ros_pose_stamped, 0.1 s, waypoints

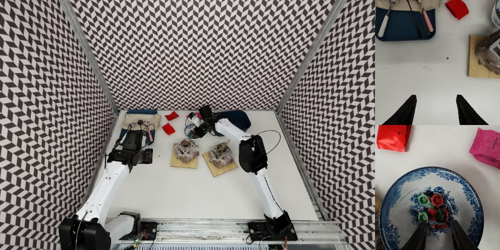R 516 10 54, 34 39 -86, 74 -68 -1, 30. L 293 275 166, 52 -2 -85, -2 -100 1, 59. Camera -115 61 899, 63 1 -78, 0 -100 -1
right_pose: {position: {x: 0.5161, y: 0.0097, z: 0.0536}, orientation: {x: -0.884, y: -0.385, z: -0.241, w: 0.113}}
right_gripper: {position: 0.0304}
left_pose: {position: {x: 0.2925, y: 0.2752, z: 0.1662}, orientation: {x: 0.962, y: -0.006, z: 0.273, w: 0.008}}
left_gripper: {position: 0.0594}

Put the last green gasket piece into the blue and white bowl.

right_pose: {position: {x: 0.4885, y: -0.0335, z: 0.1183}, orientation: {x: -0.879, y: -0.392, z: -0.249, w: 0.113}}
right_gripper: {position: 0.0303}
left_pose: {position: {x: 0.2983, y: 0.2785, z: 0.1738}, orientation: {x: 0.956, y: -0.003, z: 0.293, w: 0.003}}
left_gripper: {position: 0.0604}
